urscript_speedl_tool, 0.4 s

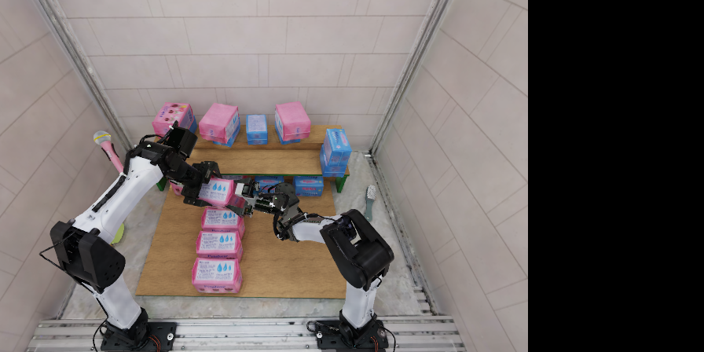R -115 625 447, -97 -10 24, -26 36 -90, 69. L -163 631 465, 47 86 19, -28 35 -90, 92. Camera 860, -1 77 64, 100 1 0

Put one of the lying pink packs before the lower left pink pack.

speedl(in_tool([0.000, 0.000, 0.000, 0.00, 0.00, 0.00]), a=5) # right
rq_move(177) # right
speedl(in_tool([0.000, 0.000, 0.001, 0.00, 0.00, 0.00]), a=5) # left
rq_move(0) # left
